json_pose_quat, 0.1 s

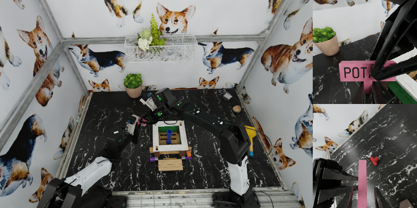R 346 124 203, 6 82 -57, 76 -41 -50, 34. L 331 151 179, 84 -47 -26, -51 -86 -7, 12. Camera -130 61 891, 64 -1 -76, -3 -100 -1
{"right": {"position": [0.346, 0.124, 0.203], "rotation": [0.406, -0.811, -0.359, -0.219], "gripper": 0.034}, "left": {"position": [0.331, 0.151, 0.179], "rotation": [0.133, 0.761, -0.229, 0.592], "gripper": 0.012}}

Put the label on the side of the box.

{"right": {"position": [0.349, 0.134, 0.201], "rotation": [0.410, -0.808, -0.357, -0.227], "gripper": 0.032}, "left": {"position": [0.330, 0.151, 0.179], "rotation": [0.132, 0.761, -0.230, 0.593], "gripper": 0.000}}
